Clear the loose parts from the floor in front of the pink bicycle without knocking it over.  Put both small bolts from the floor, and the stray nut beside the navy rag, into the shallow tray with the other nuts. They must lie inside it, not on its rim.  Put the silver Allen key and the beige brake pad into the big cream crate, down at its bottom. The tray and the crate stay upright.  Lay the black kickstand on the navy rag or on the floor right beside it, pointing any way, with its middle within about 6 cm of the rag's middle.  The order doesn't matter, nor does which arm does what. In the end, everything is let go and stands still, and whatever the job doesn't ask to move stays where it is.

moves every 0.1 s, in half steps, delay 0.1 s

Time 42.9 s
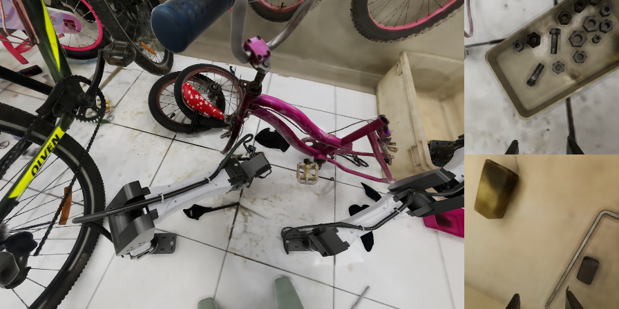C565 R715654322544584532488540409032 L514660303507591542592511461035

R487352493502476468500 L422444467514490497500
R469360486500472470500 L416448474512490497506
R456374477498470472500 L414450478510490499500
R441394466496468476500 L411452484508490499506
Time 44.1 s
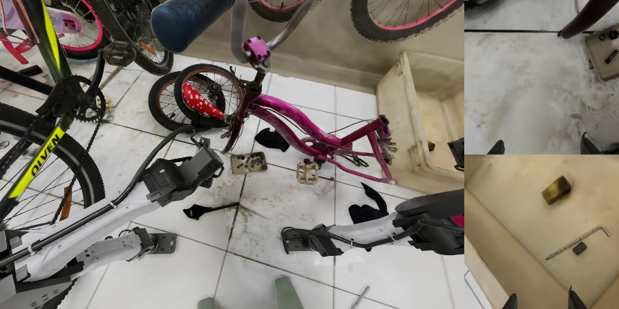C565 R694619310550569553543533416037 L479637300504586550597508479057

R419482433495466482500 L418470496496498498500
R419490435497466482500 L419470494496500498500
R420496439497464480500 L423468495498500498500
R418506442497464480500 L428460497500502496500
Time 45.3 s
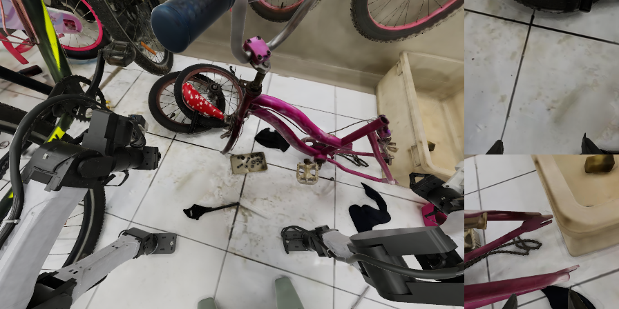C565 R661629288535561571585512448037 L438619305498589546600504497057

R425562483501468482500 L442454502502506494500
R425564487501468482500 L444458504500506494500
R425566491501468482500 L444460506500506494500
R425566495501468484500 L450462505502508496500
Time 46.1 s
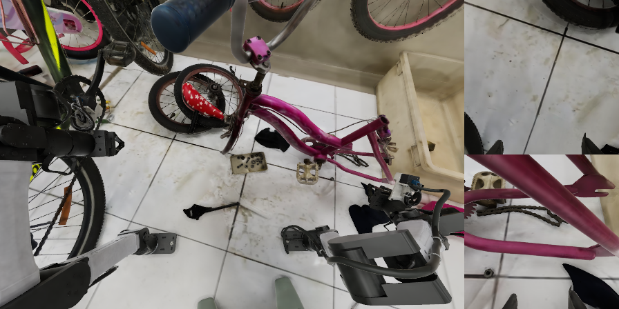C565 R641650286522557579597494477037 L416607308498589545600500505057

R425570515499466486500 L504490496504508498500
R429570521499466486500 L508494495504508498500
R435566523499468490500 L508494493504506498500
R441560518498474496500 L506494494502506498500
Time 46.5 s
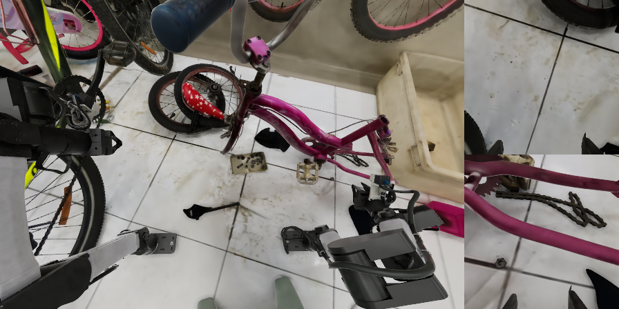C565 R634659290515556581598483494037 L415606308499589545600500503057

R449550518498478500500 L506494494
R457542515498482500500 L506494494
R463538513498486502500 L506494496
R464536506496488502500 L504494496
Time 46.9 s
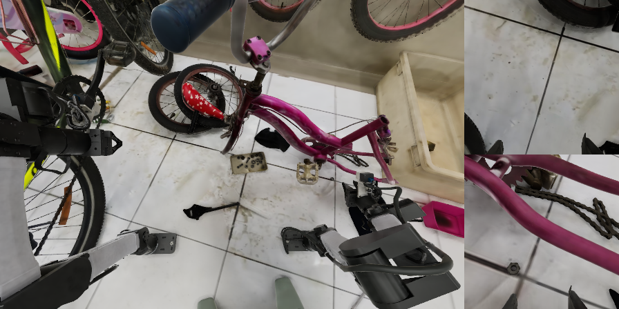C565 R630665294508556582597477506037 L416606308501589545600499501057

R468534504496490504500 L502494496
R472530498496494504500 L500494496
R474528498496494504500 L500496496
R474528498496494504500
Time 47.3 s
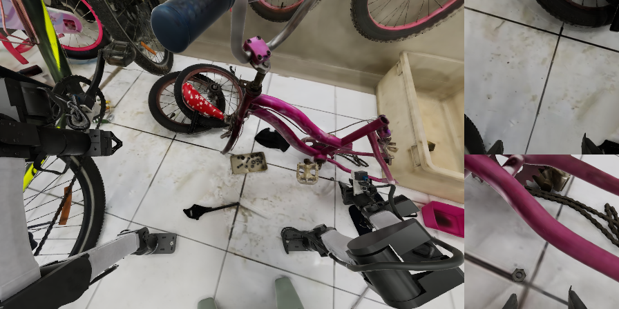C565 R628667297505556583596476511037 L416606307501589546600499500057

R474530500496494502500
R474528500496494502500
R474524494496496506500
R475522490497498508500
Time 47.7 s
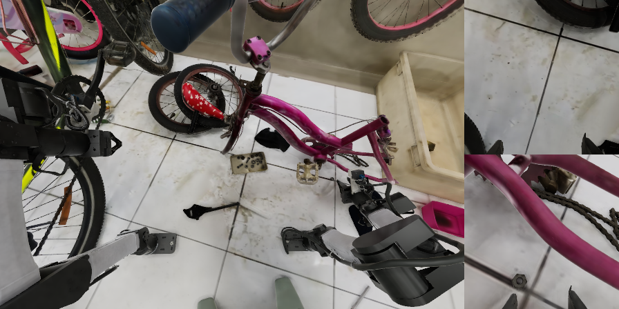C565 R628669298503556583595474515037 L416606307501589546600499500057

R477518490496500506500
R477516490496500506500
R477516490496500506500
R479516487498502506500
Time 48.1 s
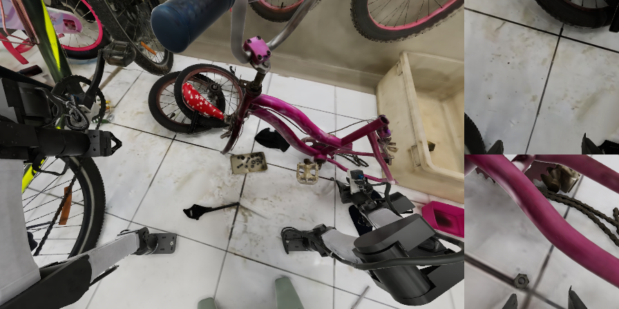C565 R627669298502557582595474515037 L416606307501589546600499500057

R483512491
R490504495
hold
hold
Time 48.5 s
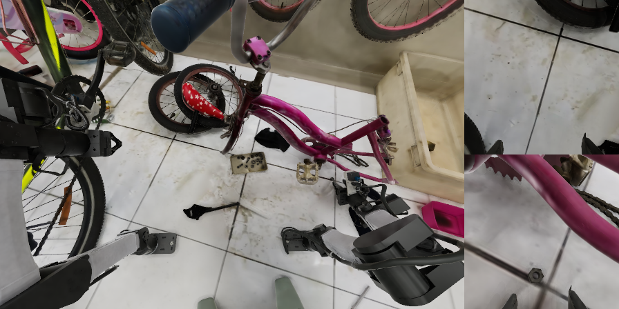C565 R625672297501558582596476516037 L416606307501589546600499500057

hold
hold
hold
R499512510496496506500
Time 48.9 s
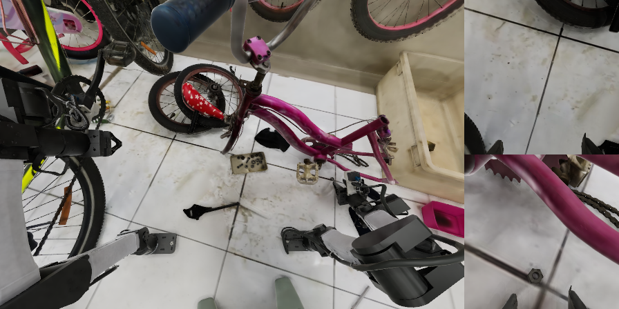C565 R624671297501557582596476515037 L416606307501589546600499500057

R497524516495494510500
R499526518495494510500
R510516521494494506500
R516508523496494504500
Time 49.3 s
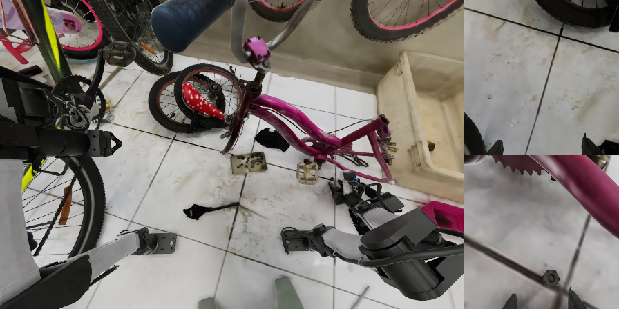C565 R622676298495560580597483518037 L416606307501589546600499500057

R518506523498496504500
R513510519498496504500
R513506517
R511510515496496502487
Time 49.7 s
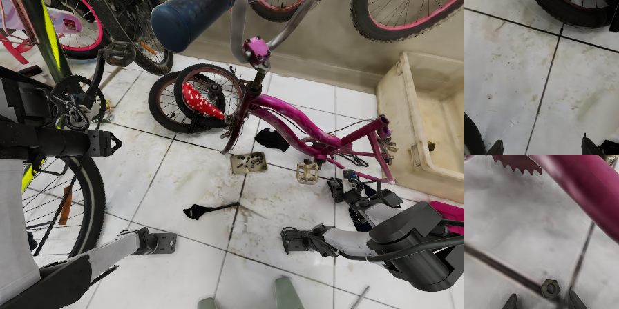C565 R622677300491560579597486521037 L416606307501589546600499500057

R511516511494496504487
R511518509494498504493
R510516505494498502500
R510516501492500501500
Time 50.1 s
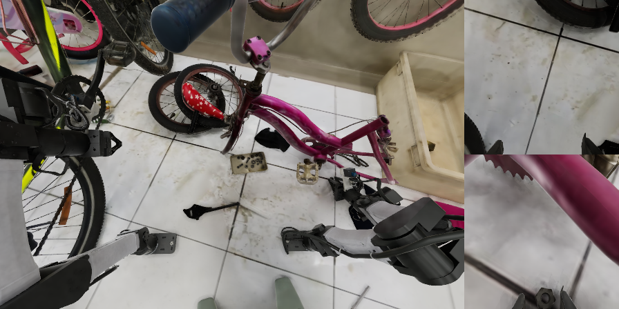C565 R622678302488559580597489523024 L416606307501589546600499500057

R510516499492500499500
R510516499492500499500
R510516499492500499500
R510516499492500499500
R510516499492500499500
R510516499492500499500
R510516497492500499476
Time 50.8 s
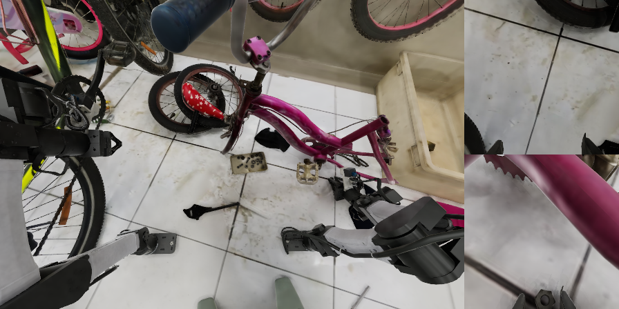C565 R622678302488559580597489523024 L416606307501589546600499500057

R510516497492502499476
R512514499492502497485
R510514497492500497485
R510514497494500496485
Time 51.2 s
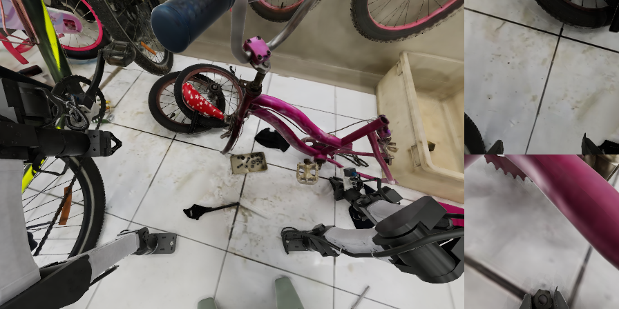C565 R622678303487559580597490523015 L416606307501589546600499500057

R510494493497506490490
R507476489501510484490
R508464475504514478490
R506452466511514479490
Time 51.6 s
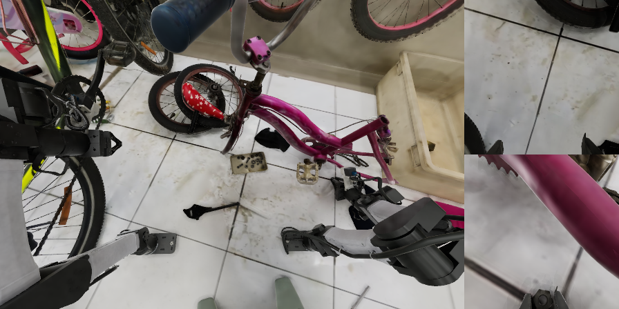C565 R624677302492561579596485521015 L416606307501589546600499500057

R504456470513512485490
R502464472511508489490
R495480482510504495490
R493486488508500497490
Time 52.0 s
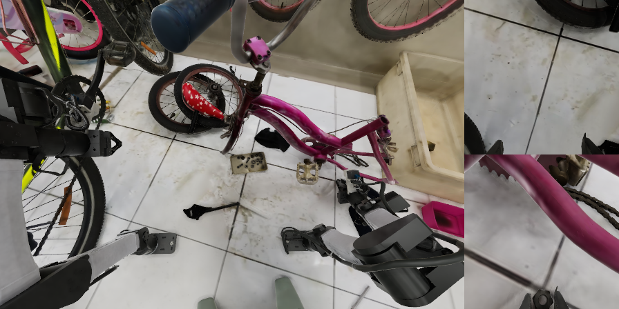C565 R625671298503559581596475515015 L416606307501589546600499500057

R494490494508500499490
R494490496508498499490
R494490496508498501490
R494488496508500501490
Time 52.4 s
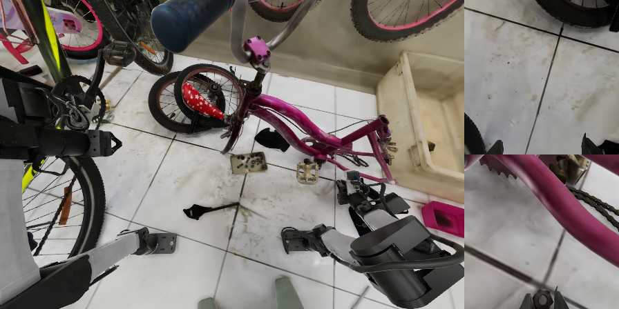C565 R625671297504559581596474514015 L416606307501589546600499500057

R492488501508498499490
R492490503506498502490
R496494502
hold
